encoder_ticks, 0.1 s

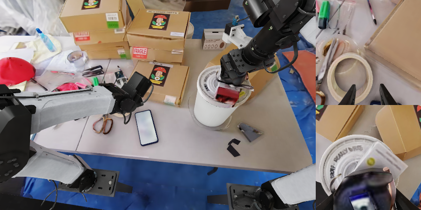R joints 21 97 107 -84 0 -4, 327 -172 257, 26 11 -96, 42 -91 1, 75. L joints -33 89 47 -26 -33 -52, 321 202 74, 57 28 -77, 43 -90 -1, 38. Camera -26 11 621, 51 10 -85, 10 -99 -5
2288,3149,3269,1091,2046,2007,75,1672,3056,2588,1750,1672,1458,38

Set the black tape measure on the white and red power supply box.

2283,3135,3259,1115,2034,1999,69,1672,3054,2586,1750,1674,1460,38
